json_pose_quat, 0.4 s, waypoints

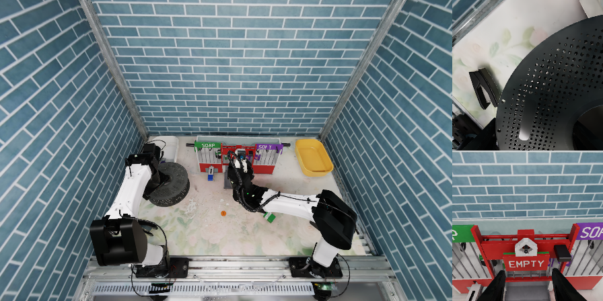R 376 -6 235, 99 -4 -14, -4 -100 0, 50. L 266 359 166, 12 20 -97, 82 -58 -2, 75. Camera -126 60 893, 64 -1 -77, 0 -100 1
{"right": {"position": [0.376, -0.006, 0.235], "rotation": [0.014, 0.755, -0.014, 0.655], "gripper": 0.050}, "left": {"position": [0.266, 0.359, 0.166], "rotation": [0.062, -0.882, -0.456, -0.100], "gripper": 0.075}}

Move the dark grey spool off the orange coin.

{"right": {"position": [0.377, -0.004, 0.235], "rotation": [0.010, 0.753, -0.013, 0.658]}, "left": {"position": [0.271, 0.364, 0.111], "rotation": [0.053, -0.865, -0.485, -0.120], "gripper": 0.035}}
